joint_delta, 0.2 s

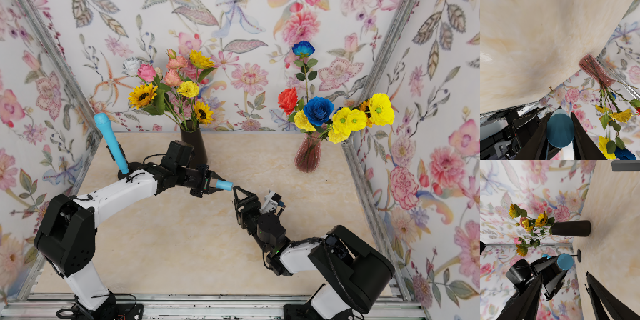R joints 43 86 18 66 13 90, 312 -70 164, 87 50 -2, -2 -1 -100, 65. L joints -30 102 76 -19 35 -106, 357 -15 162, 21 -78 -59, 80 -21 56, 28. Camera -136 -82 870, 65 1 -76, 0 -100 0

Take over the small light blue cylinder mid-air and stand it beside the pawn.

R497553548502496500499 L500500500500500500472
